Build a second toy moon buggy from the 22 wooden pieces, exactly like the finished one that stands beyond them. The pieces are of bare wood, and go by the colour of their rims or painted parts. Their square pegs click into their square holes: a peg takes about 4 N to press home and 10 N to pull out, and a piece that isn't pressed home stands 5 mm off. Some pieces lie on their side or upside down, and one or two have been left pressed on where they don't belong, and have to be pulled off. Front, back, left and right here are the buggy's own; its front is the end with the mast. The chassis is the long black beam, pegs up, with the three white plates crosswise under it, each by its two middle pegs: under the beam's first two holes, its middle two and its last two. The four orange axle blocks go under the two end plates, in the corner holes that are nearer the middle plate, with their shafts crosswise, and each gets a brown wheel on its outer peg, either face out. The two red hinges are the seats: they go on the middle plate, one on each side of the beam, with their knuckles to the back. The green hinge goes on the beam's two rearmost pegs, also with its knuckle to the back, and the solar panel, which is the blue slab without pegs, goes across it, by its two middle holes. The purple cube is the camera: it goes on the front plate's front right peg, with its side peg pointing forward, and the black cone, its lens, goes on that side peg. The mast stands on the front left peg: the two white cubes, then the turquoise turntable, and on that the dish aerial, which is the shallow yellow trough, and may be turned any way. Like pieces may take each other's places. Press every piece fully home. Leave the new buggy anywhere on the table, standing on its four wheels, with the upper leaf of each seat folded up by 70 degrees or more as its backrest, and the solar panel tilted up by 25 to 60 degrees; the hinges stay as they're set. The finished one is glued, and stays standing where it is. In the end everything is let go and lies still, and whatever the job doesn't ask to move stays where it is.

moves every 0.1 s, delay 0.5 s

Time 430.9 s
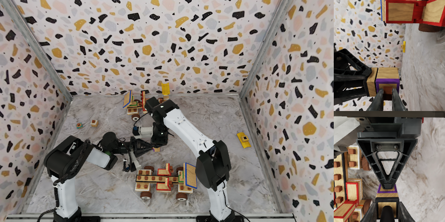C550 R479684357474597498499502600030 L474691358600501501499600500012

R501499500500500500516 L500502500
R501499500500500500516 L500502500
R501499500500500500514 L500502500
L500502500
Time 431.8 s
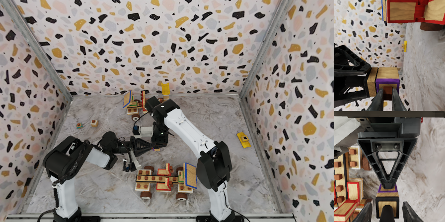C550 R479683357474597498500502600044 L474690358600501501499600502013

R515446502509499506500 L500502500
R534446491511503504500 L500502500
R548451480512507502500
R564478464508512496500 L492496500
R572503458504516491500 L484490500
R569525461500519488500 L491482504489499501490
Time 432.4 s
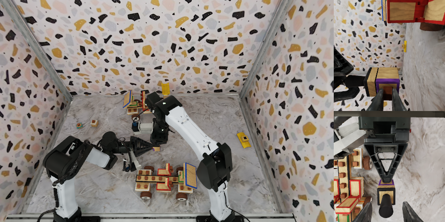C550 R480673358470595504500496600045 L474691358600501501499600501013

R562532469500519488500 L498475510479497502490
R550533477500517489500 L511481514465494505490
R541531483501515491500 L518490520456491507490
R528525492501511493500 L521502520448488509490
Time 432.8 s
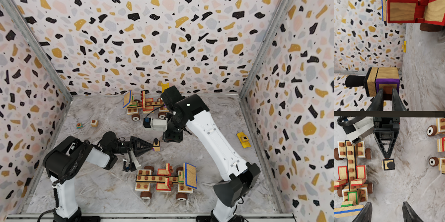C550 R499658346469593518509484598045 L473691358600501501499600500013

R520521497501509494500 L521511518444486510490
R510514504500506496500 L518514515443484511490
R505512507500504496500 L516512513445483511490
R502509509500503497500 L513510509447481512490
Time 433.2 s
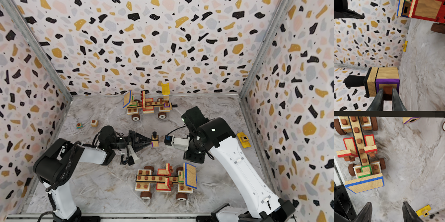C550 R517666332482596522524483596045 L475683363600504505497597476012

R501509508500502497500 L511509505448479513490
R501509507 L508509500449477514490
R500510507 L506509496450476514490
R500508506 L501508492452474515490
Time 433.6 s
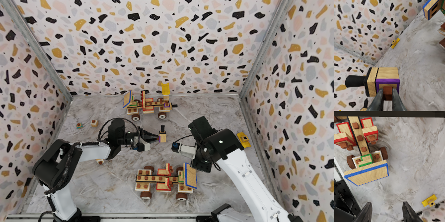C550 R521669330486596524529481594045 L482687367597520511494570429013

R499506505 L497508489453473516490
R499503503 L492505484456471518490
R500502501 L489503480458470519490
L483500474460468521490
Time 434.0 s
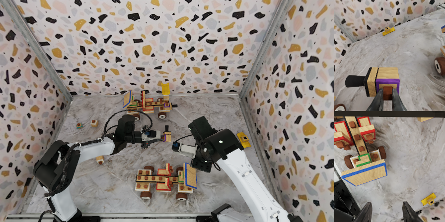C550 R522669330487596525530480593045 L487690367591540514504525403012

L478499471462466523490
L471496466465464525490
L465494463467463527490
L457490459471461529490
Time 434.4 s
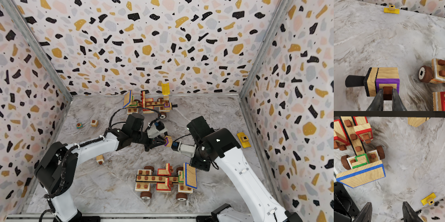C550 R522671332489596525530480593045 L488693363578562513529483406012

L451486457474460531490
L443482454478459533490
L437479452482459535490
L439483458487464532490
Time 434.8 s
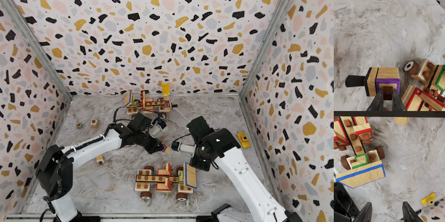C550 R522671332489596524530480593045 L484693354557582508563463432013

L443487463491469529490
L456509476495480521490
L469527486497488514490
L479533492499494508490
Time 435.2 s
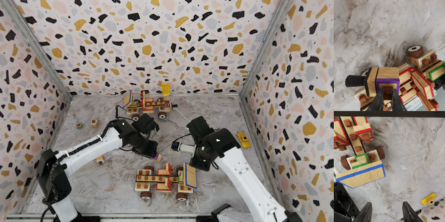C550 R522671332489596524530480593045 L474687343529596504591474469012

L487530496500498505490
L494515500
L496505501
L495501500
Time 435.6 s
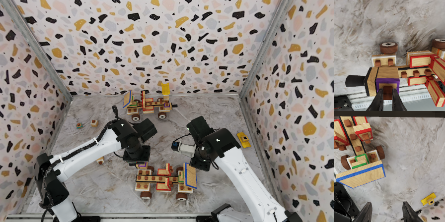C550 R522671332489596524530480593045 L463688335508600501600492494012

L493501498
L492501496500501503490
L492500496
L494500497
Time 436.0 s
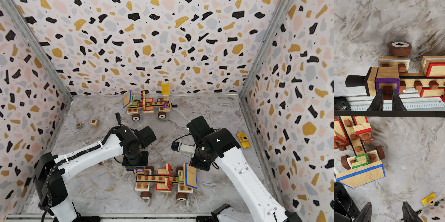C550 R522671332489596524530480593045 L462695334506600500600494497013

L495500497
L497500498
L498501498
hold
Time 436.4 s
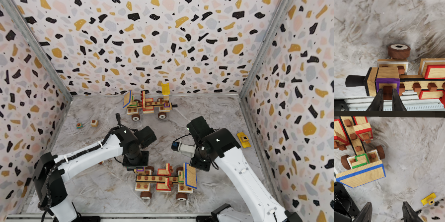C550 R522671332489596524530480593045 L461696334505600501600495497013

hold
hold
hold
L502502501
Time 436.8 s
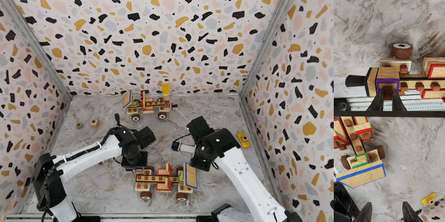C550 R522671332489596524530480593045 L460695334504600501600496497013

L503503501501501501490
L503502501
L502502502
L502503503
L501502503
L501502503
L502502503
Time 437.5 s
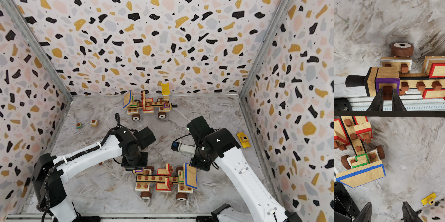C550 R522671332489596524530480593045 L460695333503600501600497495013

L502502502
L502502502
L502502502
L502501502
L502500502
L502499501
L501499501
hold
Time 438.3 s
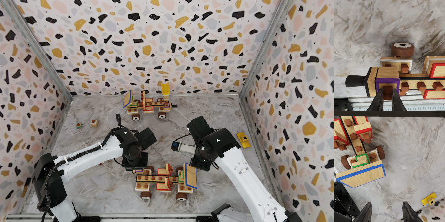C550 R522671332489596524530480593045 L460696333502600501600498495013

hold
hold
L500498501
L498498501
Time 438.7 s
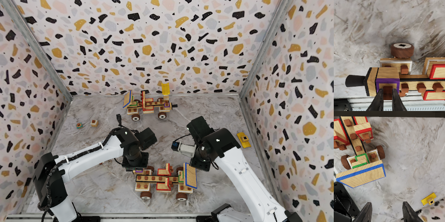C550 R522671332489596524530480593045 L461696334503600502600497495013

L498498501
L498499500
L498499500
L498499500
L498499500
L498499500
L498499500
L498499500
L498499500
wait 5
L500500499
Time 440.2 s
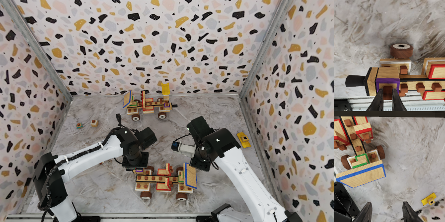C550 R522671332489596524530480593045 L460696334503600502600497495013

L501501498
L501501498
hold
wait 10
L500499499
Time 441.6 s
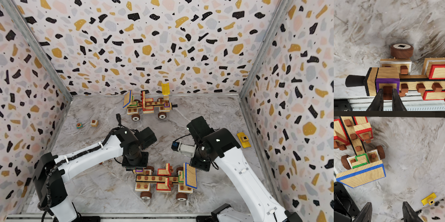C550 R522671332489596524530480593045 L460696334503600502600497495013

L499498499
L499498499
hold
hold
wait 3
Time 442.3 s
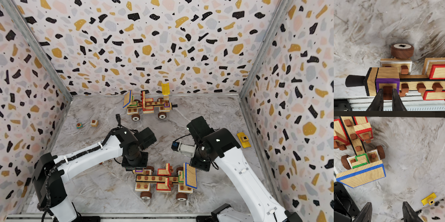C550 R522671332489596524530480593045 L460696334503600502600497495013

hold
hold
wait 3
L501510500498500503490
L500520500496500505490
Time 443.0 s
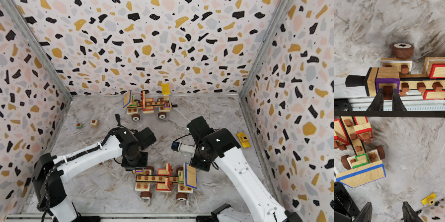C550 R522671332489596524530480593045 L460696334503600502600497495013

L500519500496500505490
L500518501496500504490
L500512500497500503490
L500511500497500503490
L499514499497500503490
L498517498497500503490
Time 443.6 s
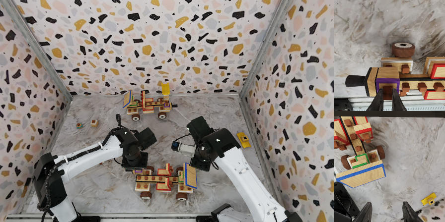C550 R522671332489596524530480593045 L460697334501600501600499495013

L496521497496500504490
L494525495495500505490
L493527494495500505490
L492529493495500506490
L492529494494500506490
L492529494494500507490
L495523496495500505490
L497518498497500503490
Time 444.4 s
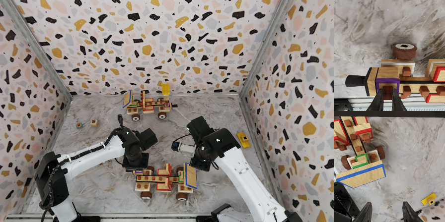C550 R522671332489596524530480593045 L460698334501600501600499495012

L498512499498500502490
L500507500499500501490
L499508500
L500508500
L500508501
L500508501
L500508501
L500508501
L500508501
L500508500
L499508499
L500499499500500500490
L500491500501500499490
L500482500
L501473500
L501474500
L500480500
L498488499
L499490499
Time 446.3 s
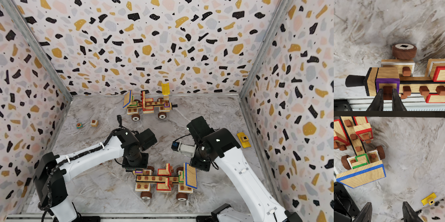C550 R522671332489596524530480593045 L460698334501600501600499495013

L500490500
L501490501
L501490501
L502491501
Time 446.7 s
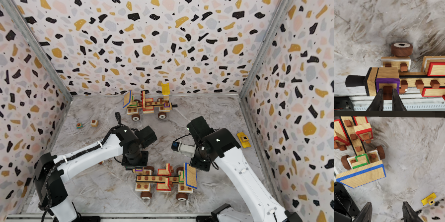C550 R522671332489596524530480593045 L460694334501600501600499495013

L501493501
L500496500
hold
hold
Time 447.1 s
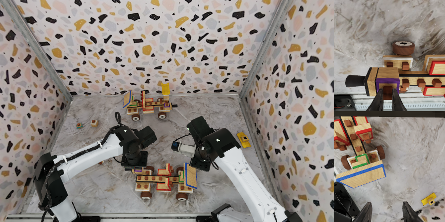C550 R522671332489596524530480593045 L460693334501600501600499495013

hold
L501506501
L502512501
L502515501
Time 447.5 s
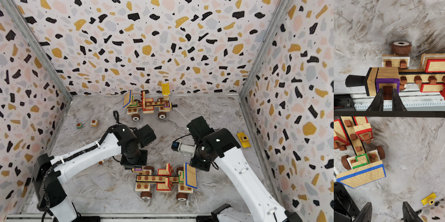C550 R522671332489596524530480593045 L460691334503600502600497495013

L502518501
L501514501
L501511500
L501510500
L500510499
L500510499
L499510499
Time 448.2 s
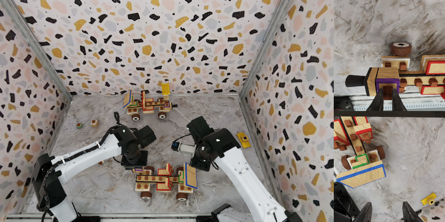C550 R522671332489596524530480593045 L460693334503600502600497495013

L500508499
L500506500
L501504500
L500504500
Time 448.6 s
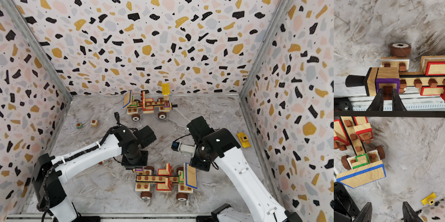C550 R522671332489596524530480593045 L461693334504600503600496495013

L499504500
L499503500
hold
hold
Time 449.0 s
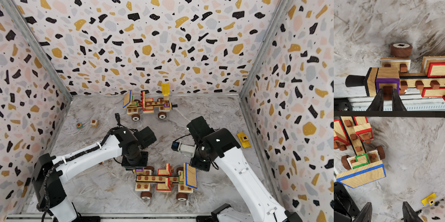C550 R522671332489596524530480593045 L461694334504600503600497495013

hold
hold
L499501499
L498503498
